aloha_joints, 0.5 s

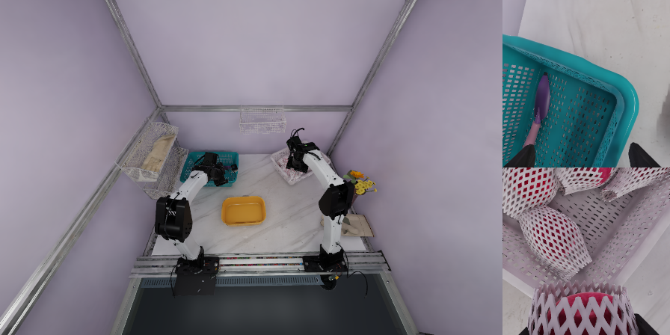R joints 16 119 119 -74 17 36, 450 -220 186, 33 -21 -92, -38 -92 7, 68. L joints -9 98 77 -35 12 63, 429 203 155, 52 -29 -80, -85 -31 -43, 75. Camera -127 54 891, 64 -1 -77, -1 -100 0
[-0.161, 1.712, 1.347, -0.605, 0.202, 1.106, 0.79, 0.287, 2.070, 2.076, -1.299, 0.295, 0.626, 0.71]

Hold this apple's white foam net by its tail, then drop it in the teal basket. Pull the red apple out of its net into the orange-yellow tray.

[-0.334, 1.463, 0.988, -0.208, 0.221, 0.724, 0.79, 0.442, 1.979, 1.927, -1.272, 0.396, 0.866, 0.60]
